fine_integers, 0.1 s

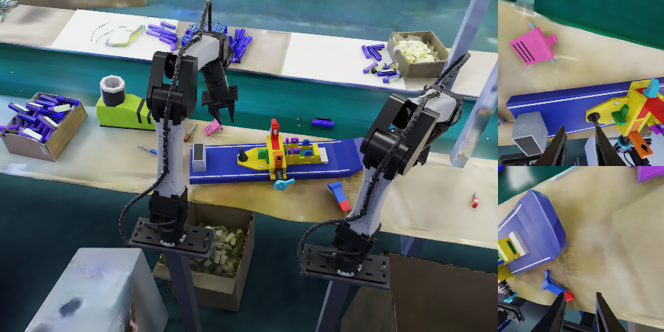R 274 -312 106, 17 32 -93, -21 -91 -36, 34. L 348 153 108, -8 -21 -97, 23 -96 19, 33. Camera -579 -89 970, 66 12 -74, 19 -98 0
27371,-31225,10597,-27650,3378,-1857,3401,34763,15312,10804,29185,3215,-1547,3304

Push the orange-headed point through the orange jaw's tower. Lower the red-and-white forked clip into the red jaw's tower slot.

25789,-39324,8864,-29120,2304,-3664,3464,31312,22908,9688,30132,1412,-3023,3348
